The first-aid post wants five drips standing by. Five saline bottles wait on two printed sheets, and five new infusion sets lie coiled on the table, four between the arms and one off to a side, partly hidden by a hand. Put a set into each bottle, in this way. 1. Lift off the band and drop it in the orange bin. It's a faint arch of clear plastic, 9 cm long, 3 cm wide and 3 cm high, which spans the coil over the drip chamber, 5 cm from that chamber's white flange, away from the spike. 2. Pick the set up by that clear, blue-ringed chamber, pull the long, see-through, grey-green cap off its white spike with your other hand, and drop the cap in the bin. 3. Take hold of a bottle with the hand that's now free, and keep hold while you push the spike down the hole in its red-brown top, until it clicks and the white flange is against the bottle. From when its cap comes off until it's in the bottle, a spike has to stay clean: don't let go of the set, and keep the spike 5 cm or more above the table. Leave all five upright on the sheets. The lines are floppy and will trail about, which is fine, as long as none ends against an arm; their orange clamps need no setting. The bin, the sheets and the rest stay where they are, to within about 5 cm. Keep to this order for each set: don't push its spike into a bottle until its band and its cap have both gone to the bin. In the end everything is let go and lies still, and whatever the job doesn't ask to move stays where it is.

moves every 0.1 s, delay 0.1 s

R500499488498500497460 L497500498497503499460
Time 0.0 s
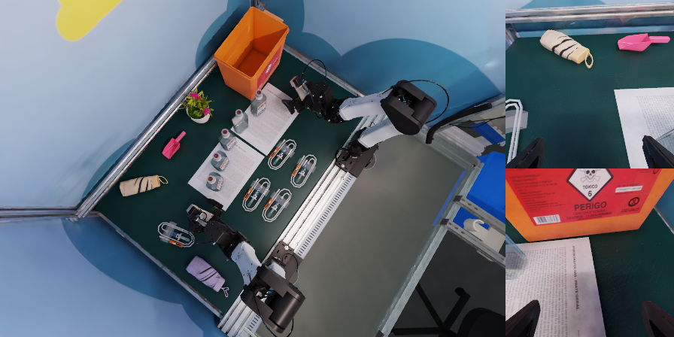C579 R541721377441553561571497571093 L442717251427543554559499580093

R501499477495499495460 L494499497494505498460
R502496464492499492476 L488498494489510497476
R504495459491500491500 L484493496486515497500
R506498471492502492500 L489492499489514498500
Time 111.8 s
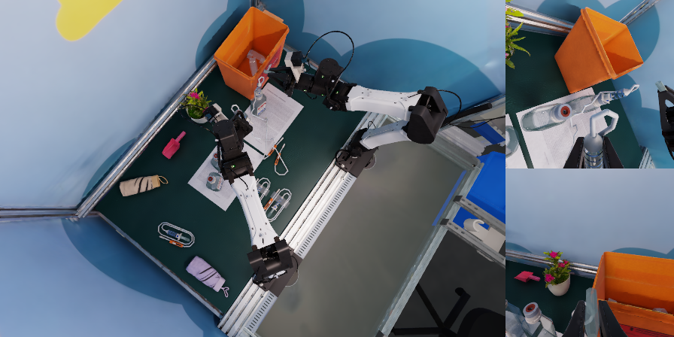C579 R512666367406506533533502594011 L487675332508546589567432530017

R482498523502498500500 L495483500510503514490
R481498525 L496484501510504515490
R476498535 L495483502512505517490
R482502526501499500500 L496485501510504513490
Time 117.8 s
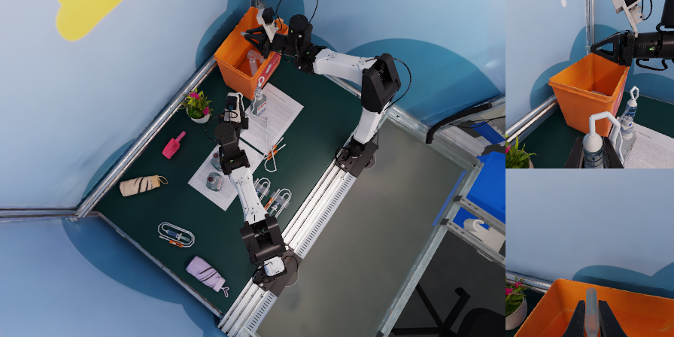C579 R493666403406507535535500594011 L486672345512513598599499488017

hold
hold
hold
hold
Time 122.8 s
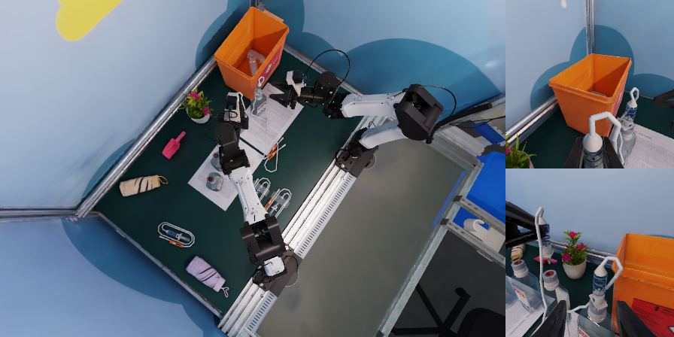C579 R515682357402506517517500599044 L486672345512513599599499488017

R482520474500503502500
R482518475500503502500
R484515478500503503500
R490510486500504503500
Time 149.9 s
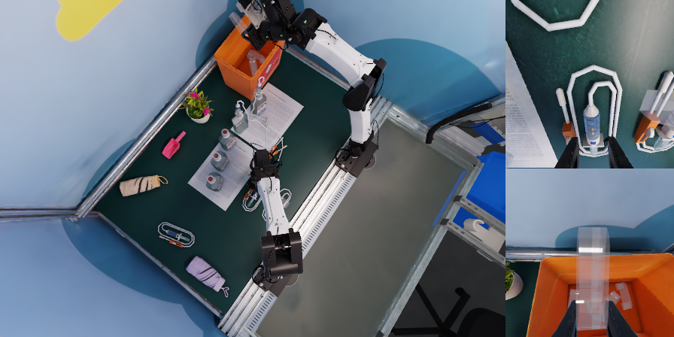C579 R492663402436560548560500580022 L506728270493599490583500444029

hold
hold
hold
R500498499
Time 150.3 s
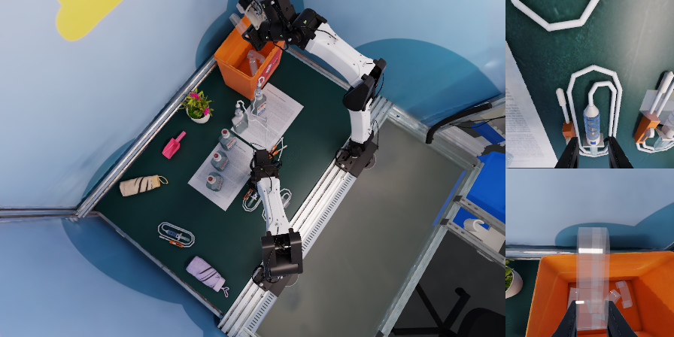C579 R493664402436560548560500580022 L506728270493599490583500444029

R500498500
R500498500
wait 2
R500499500500500500519 L499508500500499500500
R500499500500500500519 L499516501500498500500
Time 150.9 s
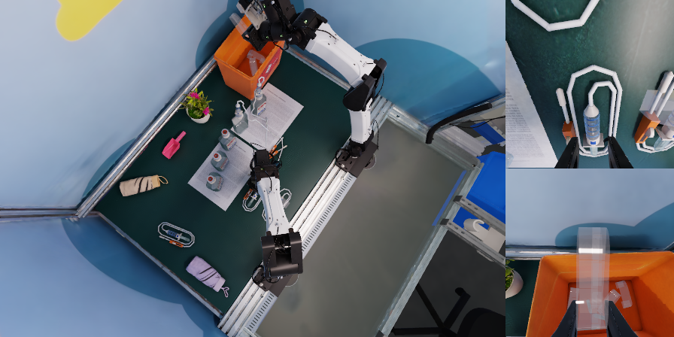C579 R493664402436560548560500580026 L506728270493599490583500444029

R500499500500500500510 L499521501500497500500
L499524498499496500500
L499523495499497500500
L499521495
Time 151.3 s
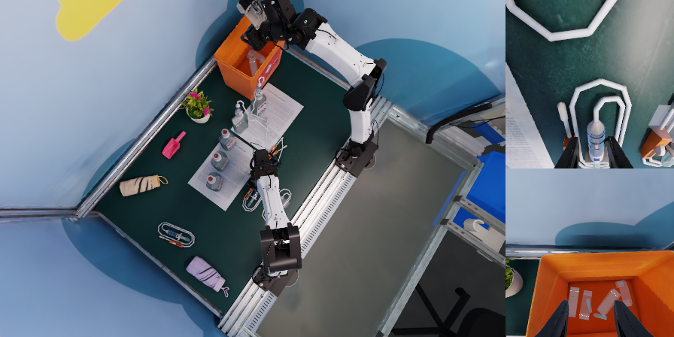C579 R493664402436561547560500580040 L506732272493599490584501445029

R499498500 L499515495
R499498500 L499510496
L499506495
L499506494
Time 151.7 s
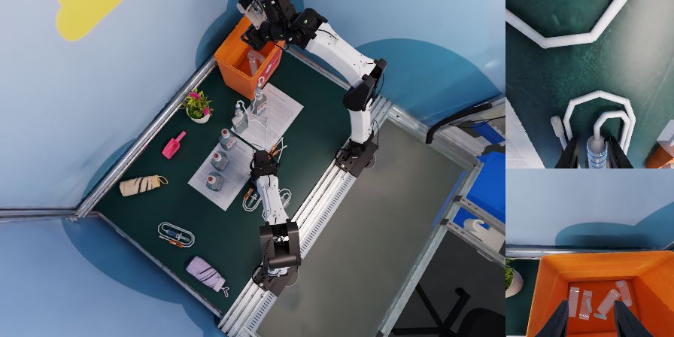C579 R493664402436561547560500580040 L506736272493599491584501446029

L500506493
L500505492498499500494
L500504493498499500494
L499504494
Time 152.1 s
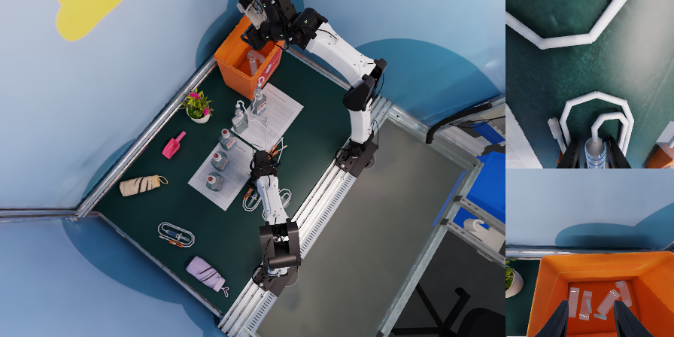C579 R493663402436560548560500580040 L506736272493599491584500446025

L499504495
L499504495
L499504495
L499504495498500500477
L499504495498500500477
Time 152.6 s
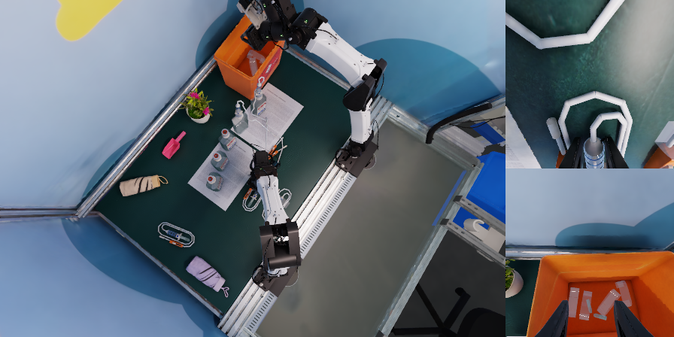C579 R493663402436560548560500580040 L507736272494599490584500446020

L499504496499500500484
L500504496499500500484
L500504496499500500484
L500496496500497498490
L500488496502494496490
L500473496505489492490
L501458498508485489490
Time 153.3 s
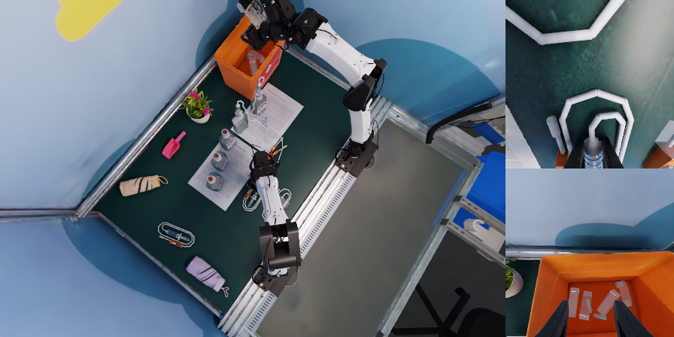C579 R493663402436560548560500580040 L506736271494599490586500449017

L503458501508488490490
L505455505509486489490
L506456508509484487490
L503455511510480485490
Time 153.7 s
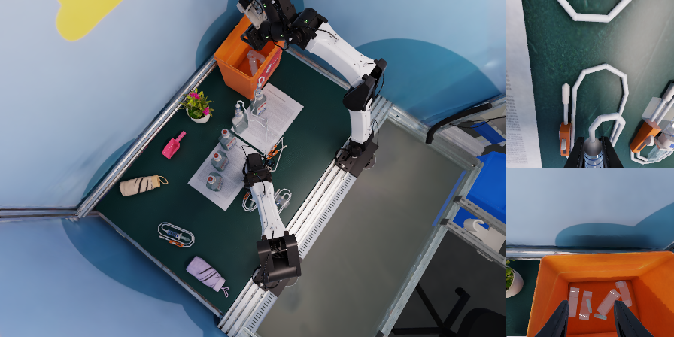C579 R493663402436560548560500580040 L505728270503600495592495461017

L501453513512478485490
L502454515512478485490
L503457516512478485490
L503459517511478485490
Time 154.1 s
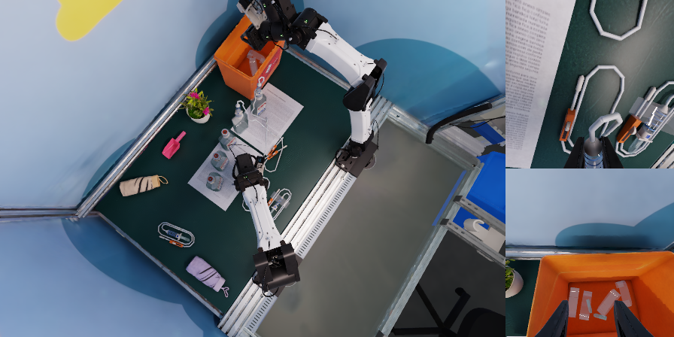C579 R493663402436560548560500580040 L503720272515599504597486481017

L502460517511478484490
R505500491501499502500 L501459518511477485490
R510500481501497504500 L500458518512477485490
R517499468502495506500 L501459518512479486490
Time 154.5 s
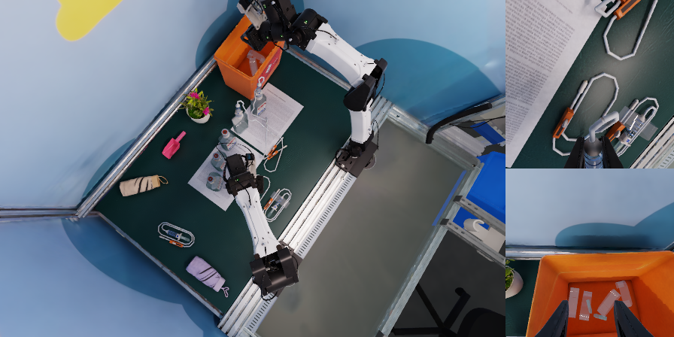C579 R494665401436561547560500580040 L502715274524596513597475503017

R517487462504493510500 L501460517512482488490
R514480458506492513500 L501462518512484489490
R511480457506491513500 L500462519512484490490
R511486458505491512500 L498461519513484490490
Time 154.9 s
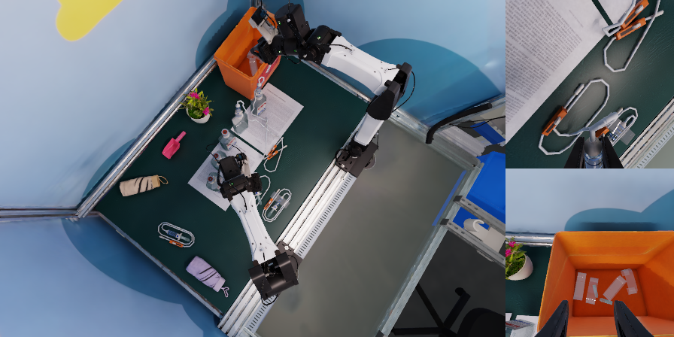C579 R502666389431557545556502583040 L501711276531593521591465521017

R512491459504491511500 L497460520513484491490
R513494458504491510500 L497460521514485492490
R513495457504491510500 L497460521514485492490
R513494456504491511500 L497459521514485492490
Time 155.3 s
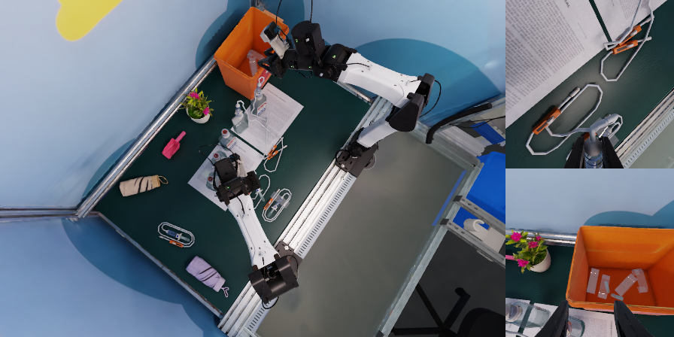C579 R508664376423550541549504587040 L500708278534589529583457535017

R512496456504491511500 L496460520514485492490
R512497456504492510500 L496460519514485492490
R511499457503492510500 L496460519514485492490
R511501457503492510500 L496461518514485492490
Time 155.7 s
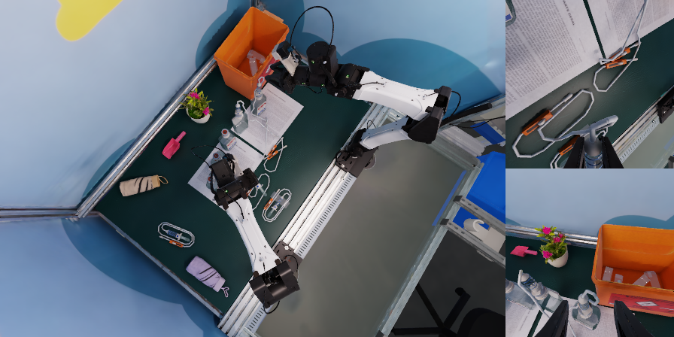C579 R513663361416541535540504592040 L499704281535586539573450546017

R511503458502493509500 L497462517513485491490
R510504457502493509500 L497464516513485491490
R509504457502494509500 L497465515512485491490
R509506459502495509500 L497465515512485491490
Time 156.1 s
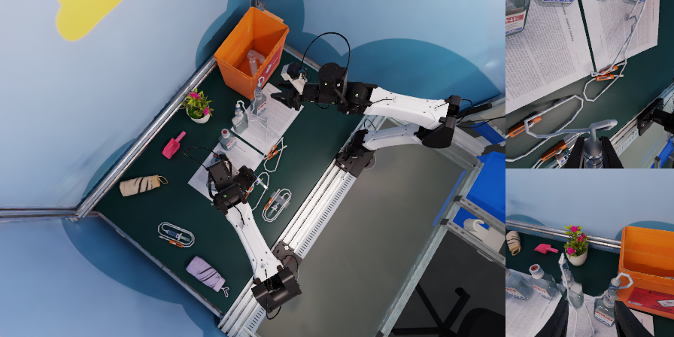C579 R517664346409532527530504595040 L497699284533581548561442554017

R509507461501496509500 L497464515513485492490
R508508462501496509500 L497464515513485492490
R507509462501496509500 L496463514513485492490
R506509462501497509500 L495462515513485492490
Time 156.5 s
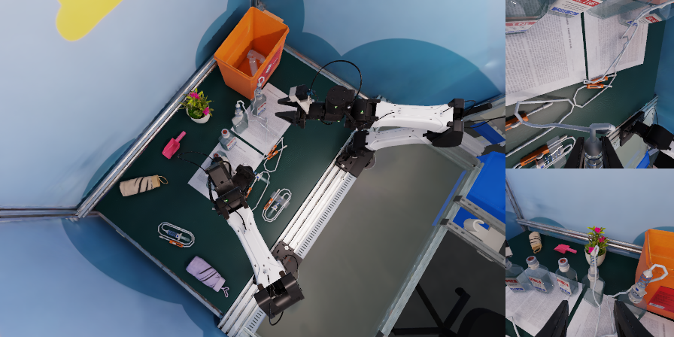C579 R520667331405524519520503598040 L496696286531577556547436561017

R506510463501497509500 L495463515513486492490
R506509464501498509500 L495463515513486493490
R505509465501498510500 L495462514513486493490
R505509465501498510500 L495461514513485493490
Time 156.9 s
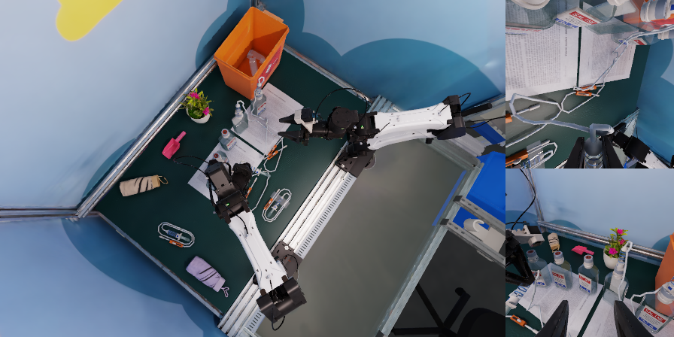C579 R521670315402517510511502599040 L494692289527572564531431565017

R505509465501499510500 L495461514513485494490
R505508465501499510500 L494461514513485494490
R497508467502499510500 L492461515513484494490
R490510469502499509500 L492460515513482494490
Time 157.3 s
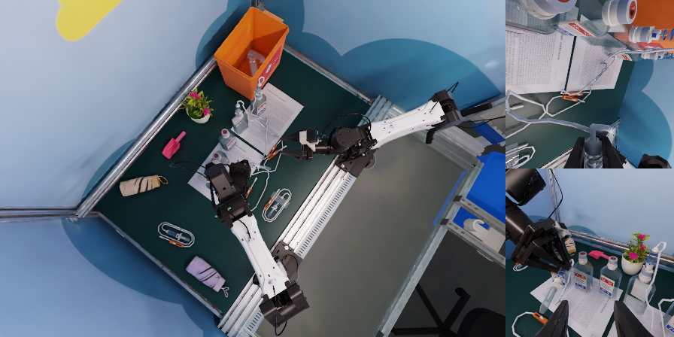C579 R523674299400508502502501600040 L493688291522567571511426566017

R488507478502500508500 L493461514513485496490
R483502489501501507500 L496465511512490499490
R481496500500502506500 L497468509511495501490
R478495503500502504500 L499472507509498503490
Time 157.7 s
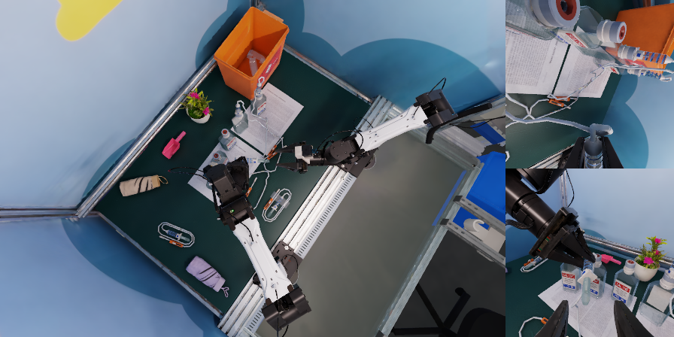C579 R518677292400504500500499600040 L491685293516564576498424565017

R479493503499502504500 L500473506509500504490
R486493502499501503500 L501473505509501504490
R489497500 L501473505509501504490
R490499501 L501475505508501504490
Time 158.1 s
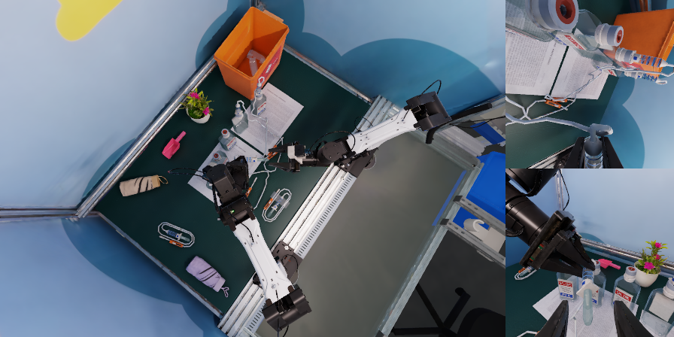C579 R513676293400502502502499600040 L491684294515562577497423563017

R488500501 L501481504506501503490
R488502501 L500488504504501502490
R488503501 L499492503
R489502501 L499494502
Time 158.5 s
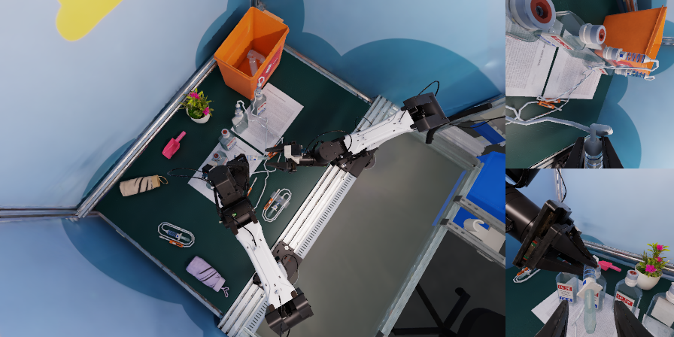C579 R510675293400501502502500600040 L491680294513559580499420559017

R490502501 L500496501
R494501500
R496502500
R497503501
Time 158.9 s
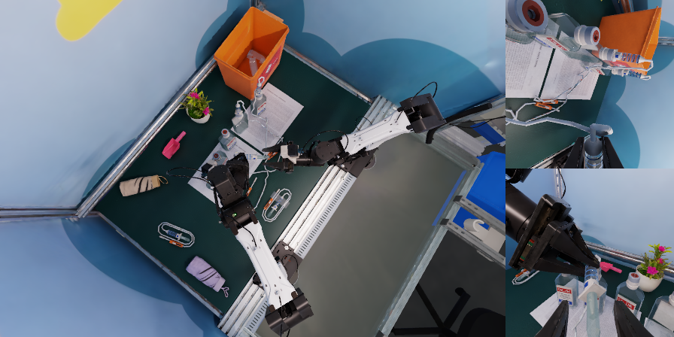C579 R507675293400501502502500600040 L491678295513558581500419558017

R497503501
R497503501
R498503501
R498503501
hold
